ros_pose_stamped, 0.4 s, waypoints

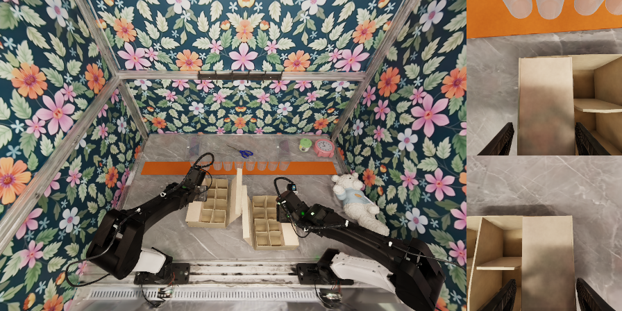R 219 -184 85, 53 3 -85, -1 -100 -3, 62. L 311 206 79, 51 1 -86, -5 -100 -4, 63. Camera -125 41 883, 63 0 -78, 0 -100 0
right_pose: {position: {x: 0.2191, y: -0.1835, z: 0.0852}, orientation: {x: -0.961, y: 0.007, z: -0.275, w: 0.016}}
right_gripper: {position: 0.0622}
left_pose: {position: {x: 0.3111, y: 0.2055, z: 0.0792}, orientation: {x: -0.963, y: 0.031, z: -0.266, w: 0.012}}
left_gripper: {position: 0.0633}

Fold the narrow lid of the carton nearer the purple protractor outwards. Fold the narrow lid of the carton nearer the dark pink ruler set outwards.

right_pose: {position: {x: 0.2170, y: -0.1848, z: 0.0805}, orientation: {x: -0.962, y: 0.005, z: -0.273, w: 0.013}}
right_gripper: {position: 0.0617}
left_pose: {position: {x: 0.3117, y: 0.2031, z: 0.0804}, orientation: {x: -0.963, y: 0.035, z: -0.269, w: 0.006}}
left_gripper: {position: 0.0620}
